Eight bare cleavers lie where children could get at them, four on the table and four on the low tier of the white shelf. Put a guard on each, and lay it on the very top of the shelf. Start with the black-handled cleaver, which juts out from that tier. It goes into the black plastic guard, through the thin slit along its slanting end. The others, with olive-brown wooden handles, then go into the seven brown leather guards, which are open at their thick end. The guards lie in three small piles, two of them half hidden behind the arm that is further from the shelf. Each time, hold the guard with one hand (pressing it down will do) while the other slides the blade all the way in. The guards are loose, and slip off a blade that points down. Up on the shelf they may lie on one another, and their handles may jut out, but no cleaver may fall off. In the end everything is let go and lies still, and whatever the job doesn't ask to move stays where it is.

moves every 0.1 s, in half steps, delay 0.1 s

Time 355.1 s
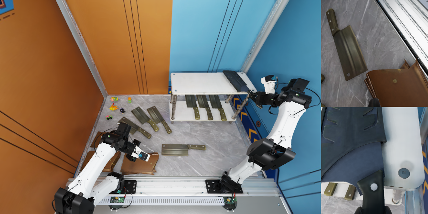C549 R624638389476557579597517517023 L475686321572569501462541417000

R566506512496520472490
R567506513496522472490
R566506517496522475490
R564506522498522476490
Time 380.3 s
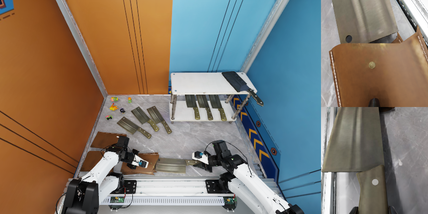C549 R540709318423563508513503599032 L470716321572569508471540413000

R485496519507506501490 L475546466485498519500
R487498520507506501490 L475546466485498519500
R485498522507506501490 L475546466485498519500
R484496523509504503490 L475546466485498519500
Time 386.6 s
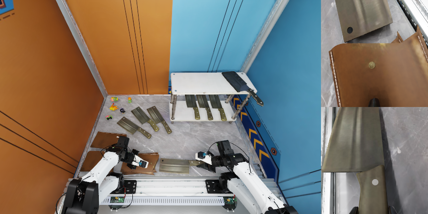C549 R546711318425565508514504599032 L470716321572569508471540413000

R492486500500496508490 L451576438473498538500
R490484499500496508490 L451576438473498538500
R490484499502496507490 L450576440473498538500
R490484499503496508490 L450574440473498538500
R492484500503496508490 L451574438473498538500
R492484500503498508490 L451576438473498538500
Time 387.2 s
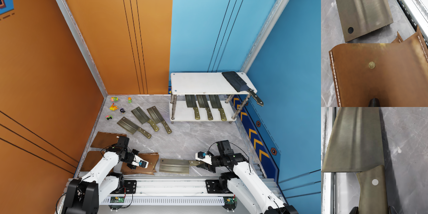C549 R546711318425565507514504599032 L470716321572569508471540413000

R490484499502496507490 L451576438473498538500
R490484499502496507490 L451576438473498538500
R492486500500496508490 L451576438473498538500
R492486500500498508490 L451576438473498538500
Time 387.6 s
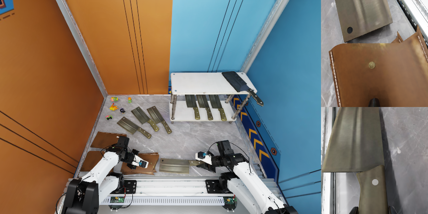C549 R546711318425565508514504599032 L470716321572569508471540413000

R492486500500496508490 L451576438473498538500
R490484499500496508490 L450574440473498538500
R490484499500496508490 L450574440473498538500
R490484499500496508490 L451576438473498538500
R490484499502496507490 L451576438473498538500
R490484499502496507490 L451576438472498536500
R490484499502496507490 L451576438473498538500
R492484500502498507490 L451576438473498538500
R492484500502498507490 L451576438473498538500
R492484500502498507490 L450574440473498538500
R492486500500496508490 L450576440473498538500
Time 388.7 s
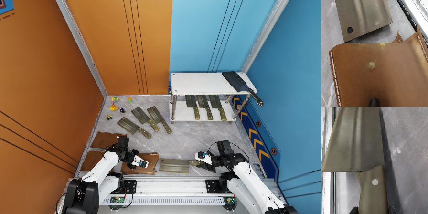C549 R546711318425565508514504599032 L470716321572569508471540413000

R492486500500496508490 L451576438473498538500
R492486500500496508490 L451576438473498538500
R492486500502496507490 L451576438473498538500
R492486500502496507490 L451576438473498538500
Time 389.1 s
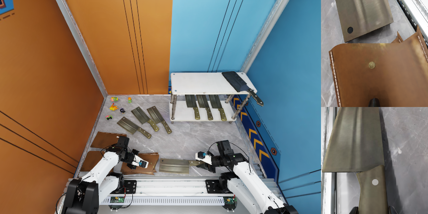C549 R546710317424565507513505599032 L470716321572569508471540413000

R493486499503496506490 L451576438473498538500
R494488500503498506490 L450574440473498538500
R494488500 L450574440473498538500
R496488502 L451576438472498536500
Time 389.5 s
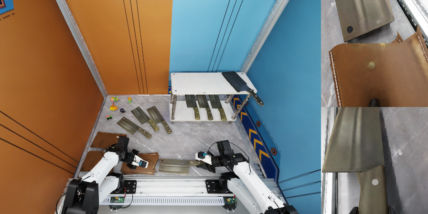C549 R546710317424564507513505599032 L470716321572569508471540413000

R494490500 L451576438473498538500
R494490500 L451576438473498538500
R494490500 L451576438473498538500
R496490502 L451576438473498538500
R496490502 L450574440473498538500
R493490502 L451576438473498538500
R493488502503496506490 L451576438473498538500
R492488503502498507490 L451576438472498536500
R492486503502498507490 L451576438473498538500
R492488503502498507490 L451576438473498538500
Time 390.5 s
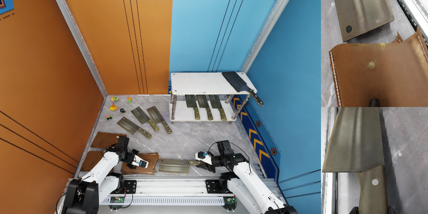C549 R545710318423563507513504599032 L470716321572569508471540413000

R493488504503498506490 L451576438473498538500
R494490503 L450574440473498538500
R494490503 L450574440473498538500
R494490503 L451576438473498538500
R494490503 L451576438473498538500
R494490503 L451576438472498536500
R494490503 L451576438473498538500
R494490503 L451576438473498538500
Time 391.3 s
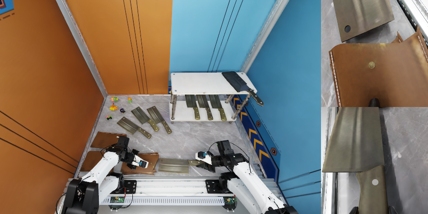C549 R545709318422562507512504599032 L470716321572569508471540413000

R497492503 L451576438473498538500
R497494503 L450574440473498538500
R499496501 L451576438473498538500
R499496501 L451576438473498538500
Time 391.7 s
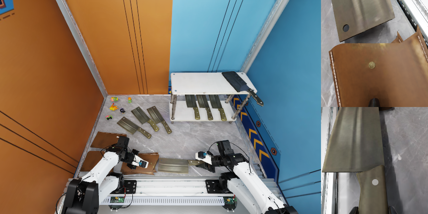C549 R545709318421561507512504599032 L470716321572569508471540413000

R500496503 L451576438473498538500
R500496503 L451576438473498538500
R499496501 L451576438473498538500
R499496501 L450574440473498538500
R499496501 L450574440473498538500
R500496503 L451576438473498538500
R500496503 L451576438472498536500
R500496503 L451576438473498538500
R499496501 L451576438473498538500
R499496501 L451576438473498538500
R500496503 L450576440473498538500
R500496503 L450576440473498538500
R500506503500502497490 L451576438473498538500
R499516501498502493490 L451576438473498538500
R496516504500504494490 L451576438473498538500
R495518506498504493490 L451576438473498538500
R497520509500508492490 L450574440473498538500
R499522510500508492490 L450574440473498538500
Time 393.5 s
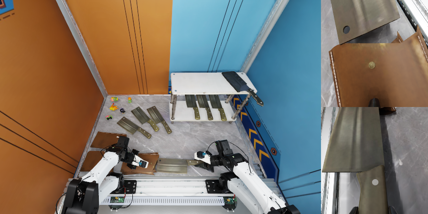C549 R542708318421561506510504599032 L470716321572569508471540413000

R498522511501508493490 L451576438472498536500
R498520514501508493490 L451576438473498538500
R498520514504508493490 L451576438473498538500
R496518516504510493490 L451576438473498538500
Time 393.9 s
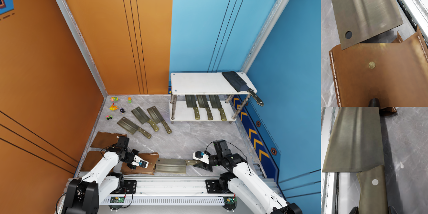C549 R540709318421561505510504599032 L470716321572569508471540413000

R495518517504510493490 L451576438473498538500
R495516517505510494490 L451576438473498538500
R495518520505510494490 L451576438473498538500
R495518520504510493490 L450574440473498538500
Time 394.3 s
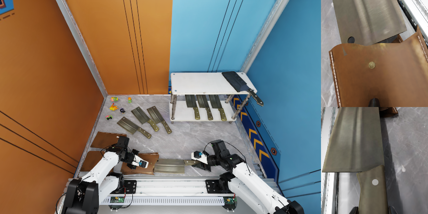C549 R538709318421561505510505599032 L470716321572569508471540413000

R495516523507510493490 L450574440473498538500
R495516523507510493490 L451576438473498538500
R497516524508510494490 L451576438473498538500
R497518524508512494490 L451576438473498538500
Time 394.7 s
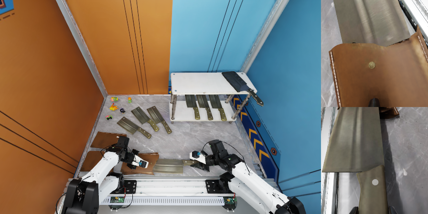C549 R536709318421561504510506599032 L470716321572569508471540413000

R495518526510512495490 L451576438473498538500
R492518526511512494490 L451576438473498538500
R491518527511512494490 L451576438473498538500
R488518530513510495490 L451574438472498536500
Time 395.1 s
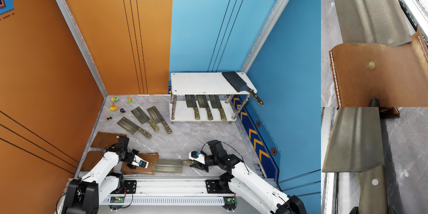C549 R536711317422562504511507599032 L470716321572569508471540413000

R487514532514510497490 L451574438472498536500
R483510533515510498490 L451574438472498536500
R484504535518510501490 L452574437472498536500
R487502534518510501490 L452574437470498535500
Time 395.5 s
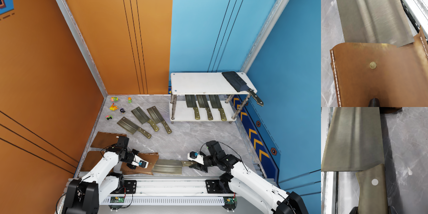C549 R535712317423564504511508599032 L469716321571570509471541414000

R489500536517508502490 L454574435470498535500
R491498536517508502490 L454574435470498535500
R493498534517508502490 L454574435470498535500
R494496533517510502490 L454574435470498535500
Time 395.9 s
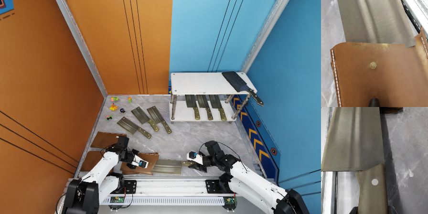C549 R534713317423564503511508599032 L469716321571570509471541414000

R494496533517510502490 L454574435470498535500
R494496533518510501490 L454574435470498535500
R510496531518510501490 L454574435470498535500
R524494530518510501490 L454574435470498535500
R538496524516508501490 L454574435470498535500
R547496519514508499490 L454576435470498535500
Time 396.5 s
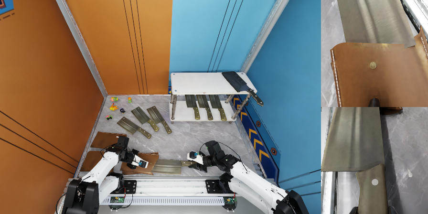C549 R535711318421561504511507599032 L470716321572569509471542414000

R553502511510508493490 L451578435470496538500
R554502504508508488490 L448578435469496539500
R545496481505502486490 L447576434468496541500
R534488463499496486490 L447576434468496541500
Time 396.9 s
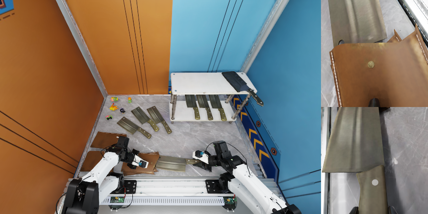C549 R543711320423562512518503598032 L470716321573568509471542414000

R510494463497496489490 L448576435468496541500
R492502473495498490490 L447576434468496541500
R492510488495500490490 L447576434468496541500
R503514503495508490490 L448576435468496541500
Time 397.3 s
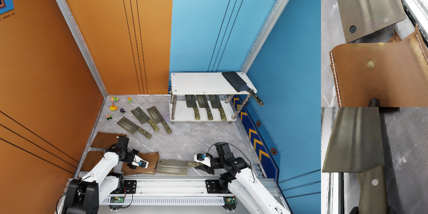C549 R541708313422563504509504599032 L470716321573568509471542414000

R513514518501514490490 L448576435468496541500
R513514521504512490490 L447576434468496541500
R512512519504510490490 L447576434468496541500
R511512518505510491490 L447576434468496541500
